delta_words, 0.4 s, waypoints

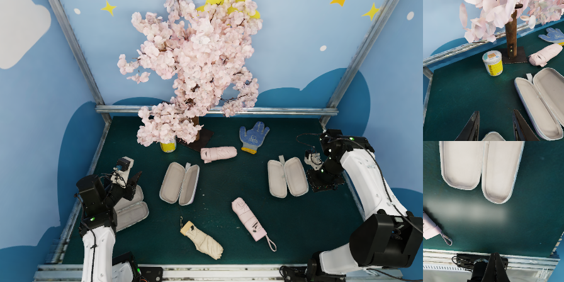R 385 718 373, 0 100 -1, 99 0 15, 0. L -253 699 420, 29 32 90, 92 17 -36, 37. Camera 891, 2 78 63, 100 -3 0

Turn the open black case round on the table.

L left 39 down 36 near 19 tipnear 25 cw 14 tipleft 19 close 1
